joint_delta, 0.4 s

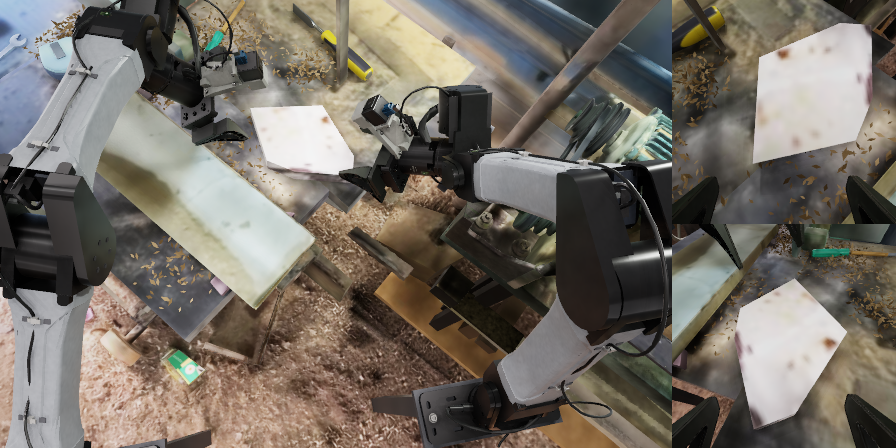R joints 1 107 51 8 -45 -39, 411 -156 66, 46 72 -52, 84 -54 1, 92. L joints -17 149 139 -64 38 74, 502 20 77, 2 -65 -76, -99 7 -9, 91. Camera 57 1 729, 33 -14 -93, -17 -98 9

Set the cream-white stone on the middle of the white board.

R499502492504495504501 L502519511496498502501
